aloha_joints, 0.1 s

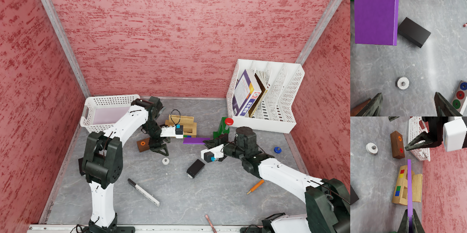R joints 23 79 39 12 -30 -82, 331 -78 162, 52 75 -42, 53 10 84, 6. L joints -21 114 97 -73 31 72, 324 90 132, -18 -48 -86, -98 9 16, 72. Camera -128 71 884, 64 -2 -77, 0 -100 2
[-0.371, 1.983, 1.700, -1.283, 0.542, 1.249, 0.77, 0.395, 1.387, 0.683, 0.213, -0.531, -1.434, 0.06]

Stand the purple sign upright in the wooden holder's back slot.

[-0.377, 1.870, 1.517, -1.096, 0.384, 1.181, 0.78, 0.320, 1.455, 0.872, -0.095, -0.676, -1.394, 0.00]
